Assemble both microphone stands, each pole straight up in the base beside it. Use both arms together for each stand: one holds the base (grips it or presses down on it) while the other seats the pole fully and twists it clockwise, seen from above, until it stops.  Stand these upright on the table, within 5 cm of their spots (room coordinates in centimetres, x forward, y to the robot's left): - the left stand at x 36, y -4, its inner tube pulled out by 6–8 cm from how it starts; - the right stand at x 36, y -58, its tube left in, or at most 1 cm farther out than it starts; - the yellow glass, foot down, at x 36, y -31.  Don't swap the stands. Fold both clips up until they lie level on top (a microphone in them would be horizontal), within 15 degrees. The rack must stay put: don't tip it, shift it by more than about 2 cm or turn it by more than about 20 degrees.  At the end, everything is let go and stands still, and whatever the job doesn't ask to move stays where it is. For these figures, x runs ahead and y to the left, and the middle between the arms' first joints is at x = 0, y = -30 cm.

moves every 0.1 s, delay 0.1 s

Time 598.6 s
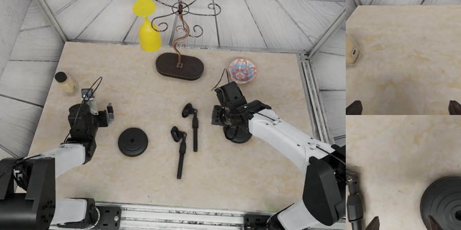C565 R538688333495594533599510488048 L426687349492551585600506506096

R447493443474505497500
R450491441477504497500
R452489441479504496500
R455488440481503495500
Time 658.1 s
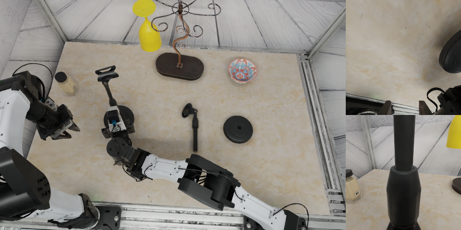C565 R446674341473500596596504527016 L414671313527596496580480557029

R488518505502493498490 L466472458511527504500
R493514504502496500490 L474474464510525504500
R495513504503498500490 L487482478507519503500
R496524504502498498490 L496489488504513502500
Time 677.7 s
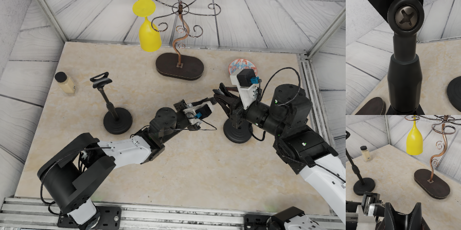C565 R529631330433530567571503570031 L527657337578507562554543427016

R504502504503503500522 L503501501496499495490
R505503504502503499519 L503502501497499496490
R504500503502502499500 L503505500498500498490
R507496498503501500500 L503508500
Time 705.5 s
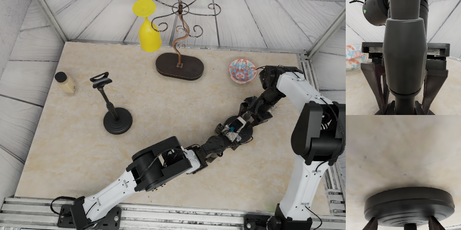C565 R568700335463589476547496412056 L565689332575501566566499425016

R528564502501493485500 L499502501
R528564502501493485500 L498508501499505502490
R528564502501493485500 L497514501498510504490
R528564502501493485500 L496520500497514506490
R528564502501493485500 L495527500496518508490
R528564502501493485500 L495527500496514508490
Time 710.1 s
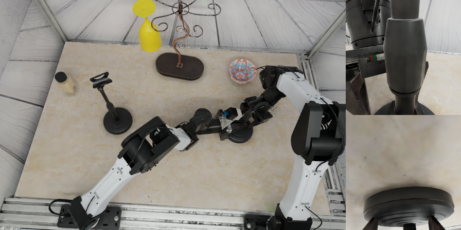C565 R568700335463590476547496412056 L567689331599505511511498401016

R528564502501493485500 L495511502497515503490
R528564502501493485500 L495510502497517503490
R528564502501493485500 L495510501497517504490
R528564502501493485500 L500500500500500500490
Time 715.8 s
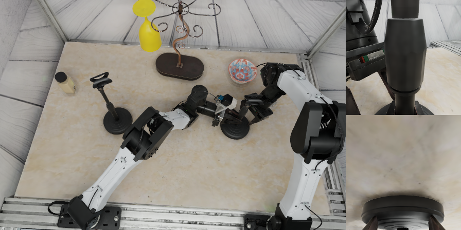C565 R570698341464591481550501413056 L564689334593501464464497407016

R525463493501496500494 L502474500504500494490
R530471476500494500494 L503461500505500493490
R540471459503489500492 L513447500507496491490
R547459453510486499495 L523434499508492489490
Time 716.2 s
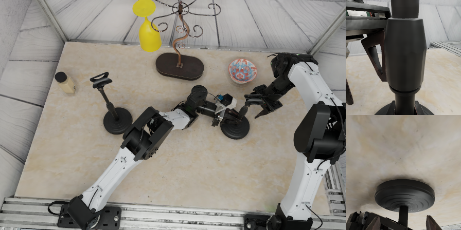C565 R577690339463591480553503415048 L564689334593501464464496407016

R554452451517482497492 L539434499508485489490
R557455451520479496494 L553434500508479487490
R557465448520476493490 L555442498509479488490
R555474446518474492493 L550451499509480488490
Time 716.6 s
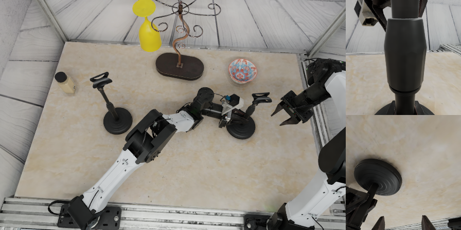C565 R593677327466594491562515423039 L572688334597503474475493404016

R551478443517473491492 L532464505509484488490
R548478442516472490495 L517475511509488489490
R537478436514473490500 L507482514508491491490
R528478432511473491500 L504491513506492493490
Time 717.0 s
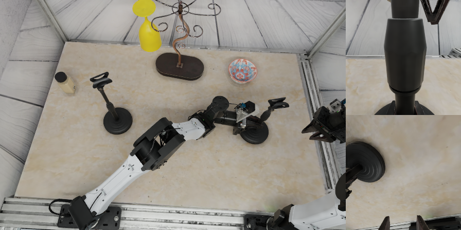C565 R610669310474596501576521439029 L583688330598503483483494402016

R513482437507476493500 L503500511504493495490
R504485445505479495500 L502510510502493498490
R498493465502484498500 L502509510501494499490
R496498481501489499500 L502509510500494500490
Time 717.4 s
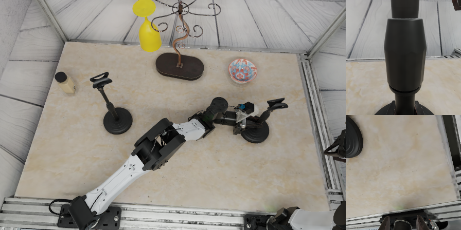C565 R617662290480598505588520456029 L583689331599500483483498401016

R497502491500493500500 L501509509500494500490
R498502494500496500500 L501509509499494500490
R499502494 L501509509499494501490
R499502495 L501509509499494501490
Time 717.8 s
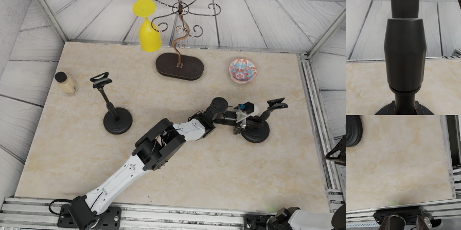C565 R617662290479598504590521461029 L583689331599500483483498401016

R499502495 L501510508499494501490
R499502495 L501509508499494501490
R499502495 L501509508499494501490
R499502495 L501510509499494501490
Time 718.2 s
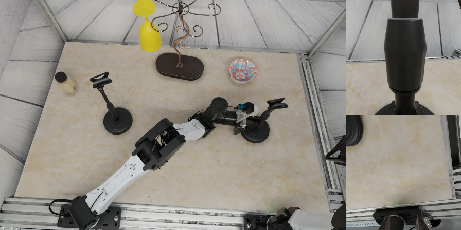C565 R617662289479598504590521461029 L583689331599500483483498401016

R499501496 L501510509499494501490
R500500497 L501509508499494501490
R500500497 L500509508499494501490
R500500497 L500510508499494501490
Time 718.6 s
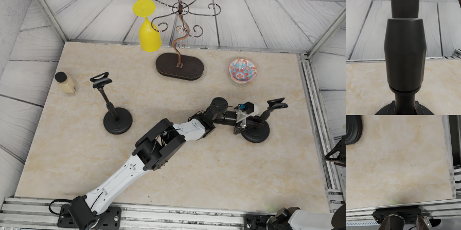C565 R616662289479598503590521462029 L583689331599500483483498401016

R500499497 L500509508499494501490
R500499498 L500510508499494501490
R500499498 L500510508499494501490
R500499498 L500509508499494501490
R500499498 L500510508499494501490
R500499498 L500510508499494501490
R500499498 L500510508499494501490
R500499498 L500509508499494501490
L500510508499494501490
L500510508499494501490
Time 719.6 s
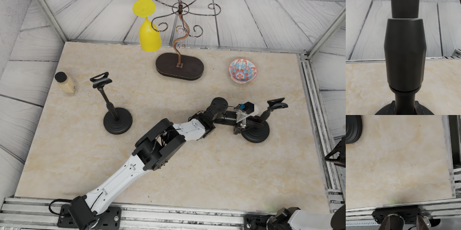C565 R616662288479598504590521462029 L583689331599500483483498401016

L500510508499494501490
L500510508499494501490
L500510508499494501490
L502504507500495501509
L504499506500496502500
L506494505500498502514
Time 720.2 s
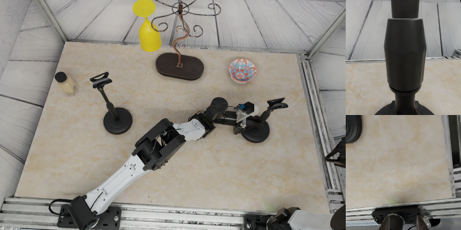C565 R616662288479598504590520462029 L583689331599500483483498401016

L507488504501499502513
L505484504502499499527
L504471505505498494519
L503471505506498493529
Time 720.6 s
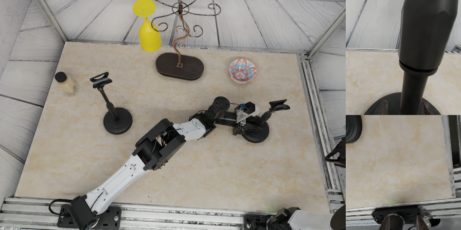C565 R616662288479598504590520462029 L584693331598507483484491402042

L502471505506498493520
L488467507507498493511
L475463509507498492500
L458455519507494493500
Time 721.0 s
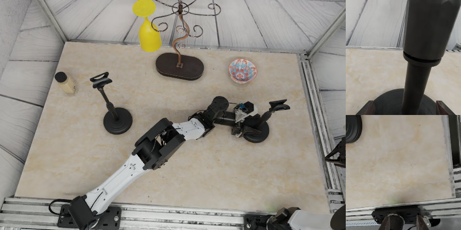C565 R616662288479598504590520462029 L580695333598508484485490402067

L450445527508489492500
L450433540511479490509
L454426552514471488509
L456418559518464487511
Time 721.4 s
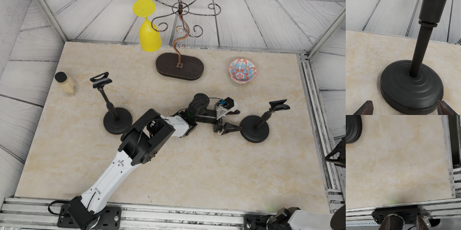C565 R616662288479598504590520462029 L560696340599515498501485401075

L455412560520461487507
L450408558521460487509
L446405557523459487506
L440407553524459487508
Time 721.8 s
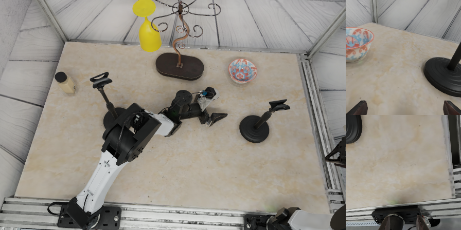C565 R616662288479598504590520462029 L543690354592518534536490407086

L435410549524458488505
L430412543523458489507
L427412539523458489500
L423411533523459489500
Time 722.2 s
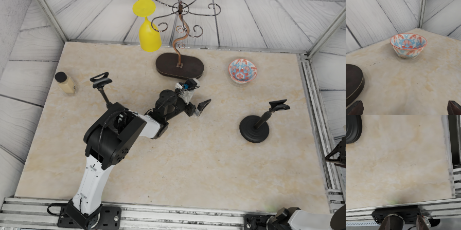C565 R616662288479598504590520462029 L524685364575518563565497424094

L421411528523459489500
L418414521523459489500
L416415516523460489500
L415418509522460490500
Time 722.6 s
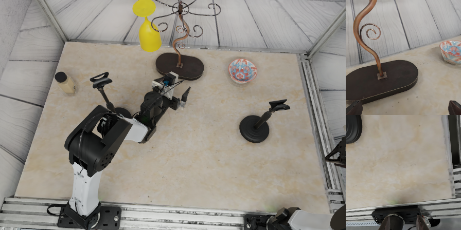C565 R616662288479598504590520462029 L498677370543513589590504456095

L414420504522460490500
L437425513521469490500
L458431524520478490500
L478438521518487491500
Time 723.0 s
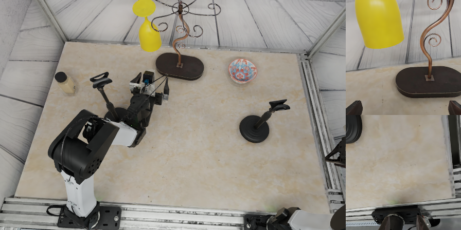C565 R616662288479598504590520462029 L479671372517508598598506483095

L489445513516492492500
L495457502513495494500
L496461500512496495500
L497461500512496495500
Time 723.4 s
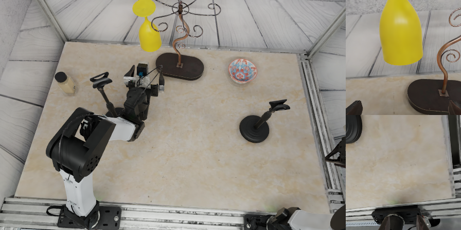C565 R616662288479598504590520462029 L475666376510503599599504490095

L497461500512497495500
L498460500512497495500
L498460500512497495500
L498460499512497495500
L498460500512497495500
L498460500513497495500
L498460500513497495500
L498460500513497495500
L498458499513497494500
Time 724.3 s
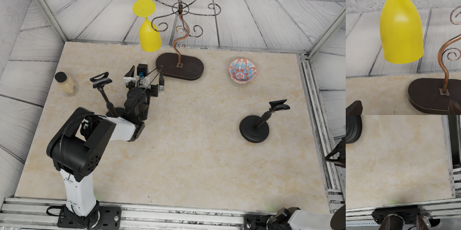C565 R616662288479598504590520462029 L475667376509504599599505490095

L498457499513497494500
L498457500513497494500
L499458500513498494500
L499457500513498494500
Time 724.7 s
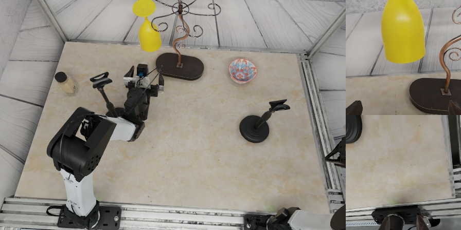C565 R616662288479598504590520462029 L475667376508504600600505492095

L499458499513498494500
L499459499512498494500
L499459499512498494500
L499459499512499494500
L500459499512499494500
L500459499512499494500
L500459499512499494500
L501460511515498493500
L503461523517498492500
L505466537519498491500
L505480543518499492500
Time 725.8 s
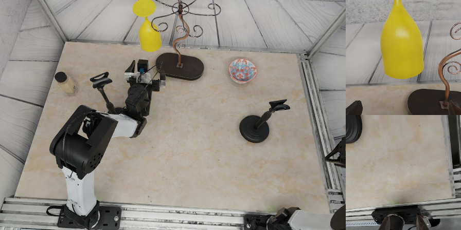C565 R616662288479598504590520462029 L477661383507494600600501493095

L502486543516499493500
L503484539515500493500
L504479531514501494500
L505476526514502495500
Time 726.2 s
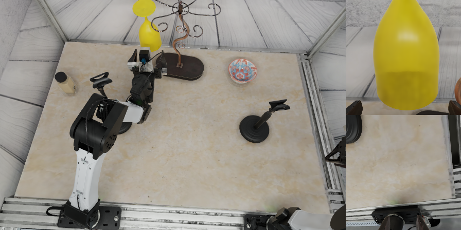C565 R616662288479598504590520462029 L476664397504487599600499495095

L505479523512502496500
L504483523511501497500
L503486515509501498500
L502488506507501499500
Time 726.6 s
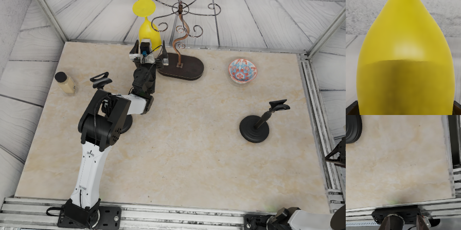C565 R616662288479598504590520462029 L478662406504478597600496495095

L501488499505501499500
L501487498505501499500
L501487498505501499500
L501487498505501499500
L500487498505501499500
L500487498505501499500
L500487498505501499500
L500487498505501499500
L500487498505500499500
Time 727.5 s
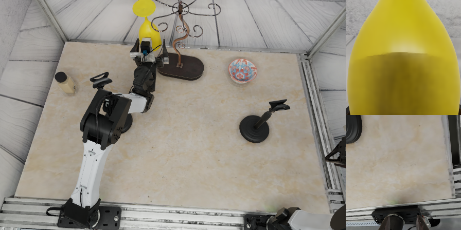C565 R616662288479598504590520462029 L478662407505478597600496494095

L499487498505500499500
L499487498505500499500
L499487498505500498500
L500487498505500498500
L499487498505500498500
L499487498505500498500
L499487498505500498500
L499487498505500498500
L499487498505500498500
L500489498504500499500
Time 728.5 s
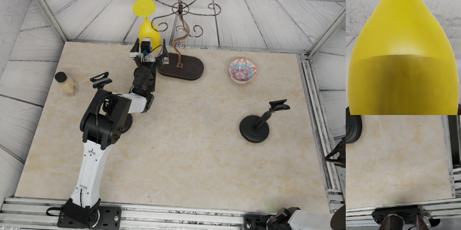C565 R616662288479598504590520462029 L478661407505476597600496494095

L500491499503500499500
L500494500
L500495500
L500496500
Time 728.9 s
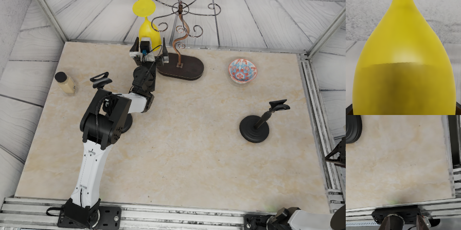C565 R616662288479598504590520462029 L478660406505474596600496494095

L500497500
L500497500
L500497500500500500495
L500497500500500500495
L500497500500500500491
L500498500500500500491
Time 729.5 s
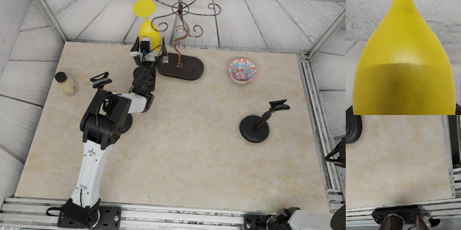C565 R616662288479598504590520462029 L478660406505474596600496494088

L500497500500500500491
L500497500500500500491
L500498500500500500491
L500498500500500500495
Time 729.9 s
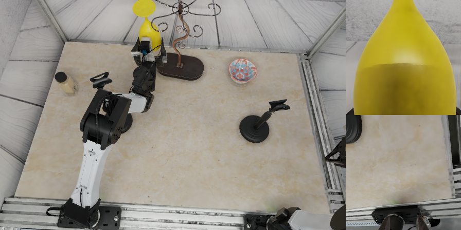C565 R616662288479598504590520462029 L478660406505474596600496494083

L500498500500500500495
L500491502501500500495
L500484504502500499506
L500478505
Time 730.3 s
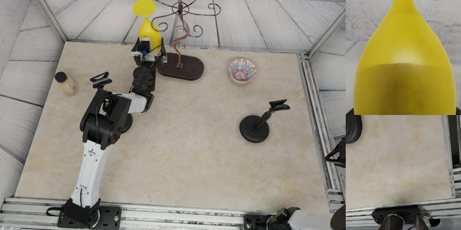C565 R616662288479598504590520462029 L478659407505474596600496494083

L499474506503501499500
L499473506503501499500
L499469507504501499500
L499471511503501498500
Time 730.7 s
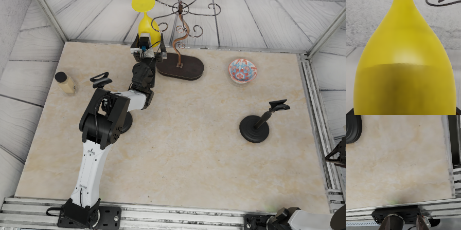C565 R616662288479598504590520462029 L477656409505472596600495494083

L500475515503501499500
L503482516
L506492516
L512506512497501501500
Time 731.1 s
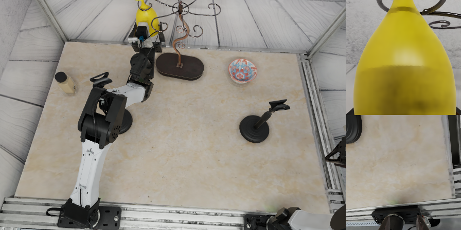C565 R616662288479598504590520462029 L477646413504466594600494494083

L516516510495501502500
L517517505494501502500
L517511501496500501500
L519504496497500500500
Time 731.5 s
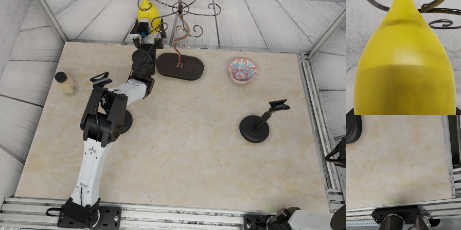C565 R616662288479598504590520462029 L479647416504468595600494494083

L520500493
L518501489
L515499485
L509497476
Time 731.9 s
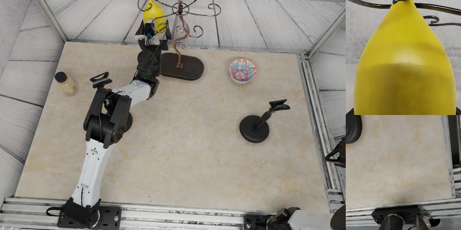C565 R616662288479598504590520462029 L484648414504470595600494493083

L503494468
L488482461503499499500
L477468458506499497500
L469462453506498495500
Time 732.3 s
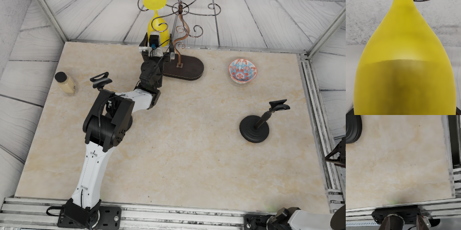C565 R616662288479598504590520462029 L485656406507478597600498492083

L467463448505499495500
L472470436500499496500
L477476428495499496500
L493477423492499500500
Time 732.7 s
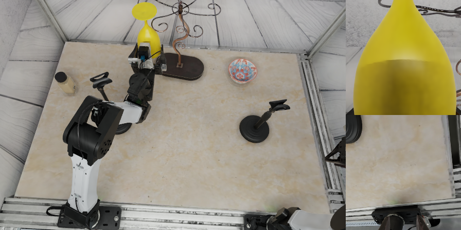C565 R616662288479598504590520462029 L475652386507483598600499493083

L509477424490501505500
L535480435490503517500
L548488447488503529500
L549497461487500541500
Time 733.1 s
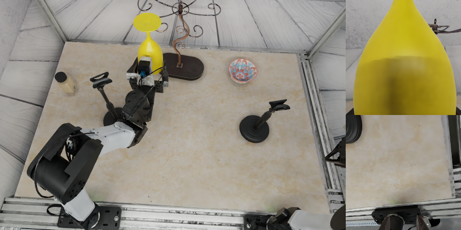C565 R616662288479598504590520462029 L486641364514489598599507486083

L545503469487497550500
L531501477489494555500
L520500481490493557500
L508501485491491558500
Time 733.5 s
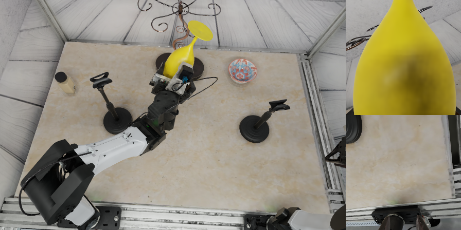C565 R616662288479598504590520462029 L504640356517508598585549481083

L501501488492491558500
L497504490492491558500
L495509492491492559500
L494516493490493560500
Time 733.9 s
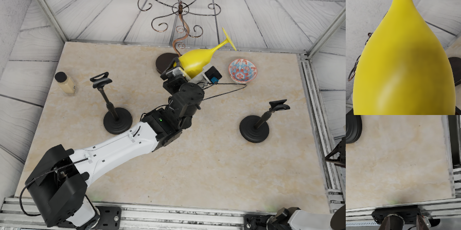C565 R616662288479598504590520462029 L508635354505520598551584481083

L492518493489493561500
L490516492489495560500
L489513491489496560500
L489513488489498559500
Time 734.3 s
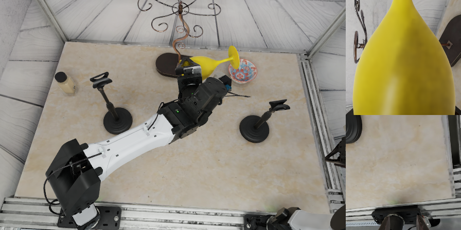C565 R616662288479598504590520462029 L510639354489530595502595470083

L489512487489499559500
L490513484489501559500
L491513483489502559500
L492512481488504558500
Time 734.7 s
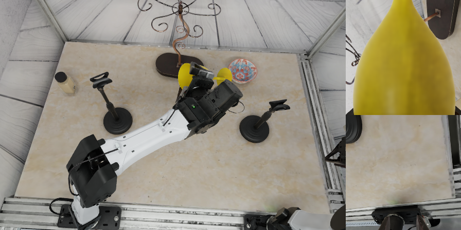C565 R616662288479598504590520462029 L511643351476533591454579459083

L493511480488505558500
L494511476488507557500
L495511474488509557500
L495514474489509553500
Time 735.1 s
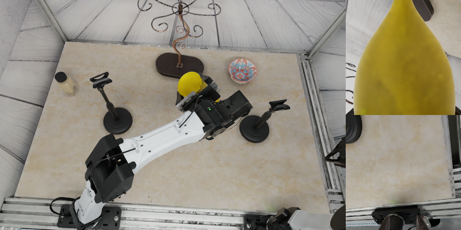C565 R616662288479598504590520462029 L513647347469534589423546456083

L495516477490508548500
L493523484494505535500
L491528491498502524500
L490519495501500516500
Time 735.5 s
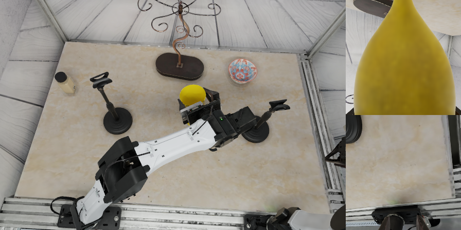C565 R616662288479598504590520462029 L514655341466534588409510461083

L492510497502500512500
L494501497504500509500
L494498497504500508500
L493497497504499508500
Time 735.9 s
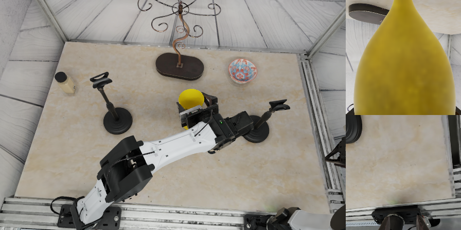C565 R616662288479598504590520462029 L514660340465533587408504461083

L493495497504499507500
L493495497504499507500
L493496497503499507500
L493496497503499507500
L493495497503499507500
L493495497503499507500
L493495497503499507500
L493496497503499507500
L493495497503499507500
L494496497503499506500
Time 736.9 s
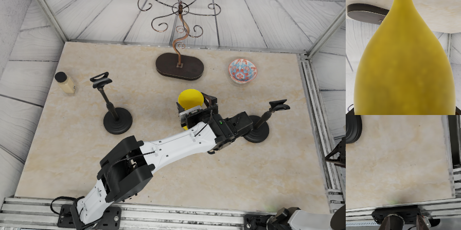C565 R616662288479598504590520462029 L513660340464532588408503461083

L495497497503500506500
L496497497503500505500
L496497497503500505500
L496497497503500505500
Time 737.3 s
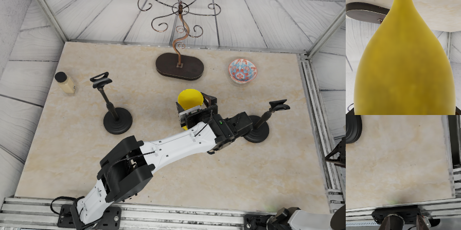C565 R616662288479598504590520462029 L513659340464532588408502461083

L496498497503500505500
L496498497502500505500
L495498497502500505500
L495498497502500505500
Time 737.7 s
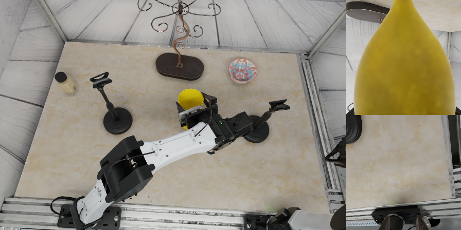C565 R616662288479598504590520462029 L513659341464531588408503461083

L496498496502500505500
L496498496502500505500
L495497497502500505500
L496505495504500508500
L497512493507500510500
L497517493507500510500
L498520494506500509500
L498517496505500506500
